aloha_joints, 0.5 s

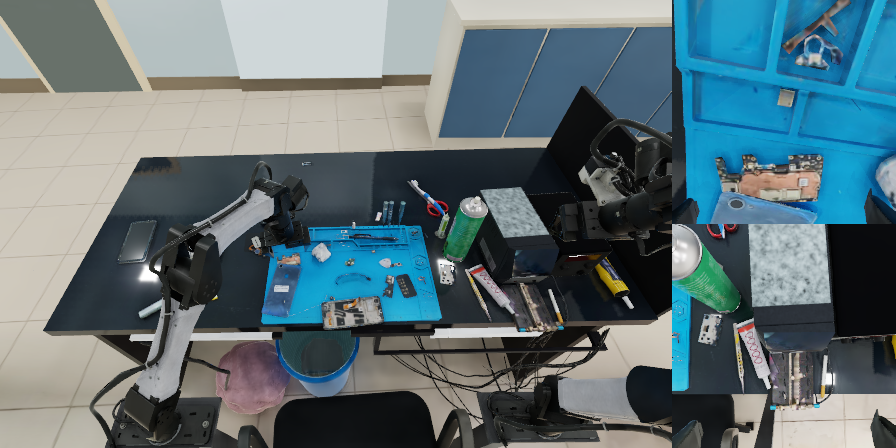R joints -13 77 99 -84 -5 -12, 275 -445 309, 49 -2 -87, 1 -100 2, 92. L joints -29 139 123 -71 1 -40, 424 165 39, 5 -4 -100, 19 -98 5, 88. Camera -126 17 821, 64 1 -77, -1 -100 -2
[-0.498, 2.424, 2.152, -1.244, 0.018, -0.695, 0.96, -0.223, 1.342, 1.731, -1.463, -0.090, -0.210, 1.00]

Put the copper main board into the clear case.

[-0.491, 2.462, 2.120, -1.228, 0.022, -0.702, 0.97, -0.223, 1.342, 1.731, -1.463, -0.090, -0.210, 1.00]
